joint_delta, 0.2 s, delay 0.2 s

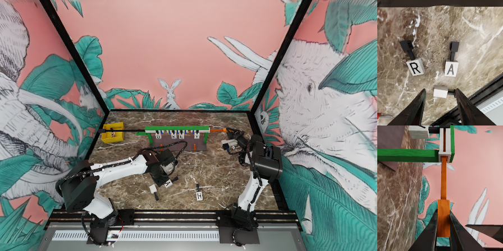R joints -17 112 41 71 -57 -90, 445 -301 160, 78 63 -1, 1 0 100, 18. L joints -55 91 58 -52 -1 0, 178 81 72, 6 -7 -100, -78 -62 -1, 56. Camera -118 -55 897, 63 -1 -78, 0 -100 1

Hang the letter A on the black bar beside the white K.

R500500500500500500497 L459481482548499505499
